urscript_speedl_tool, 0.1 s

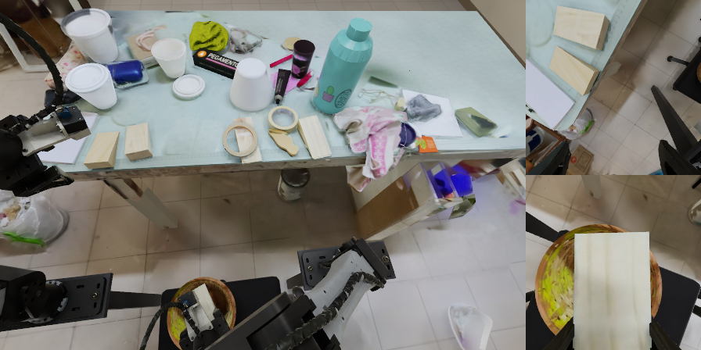R -104 722 -45, -20 88 43, 87 -3 49, 57. L -358 409 222, 5 95 30, 59 22 -78, 76. Camera 580, 5 89 46, 100 -6 0

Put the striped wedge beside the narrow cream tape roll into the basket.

speedl(in_tool([-0.015, -0.003, 0.025, 0.01, 0.00, -0.04]), a=5) # right
rq_move(140) # right
speedl(in_tool([0.000, 0.000, 0.000, 0.00, 0.00, 0.00]), a=5) # left
rq_move(46) # left
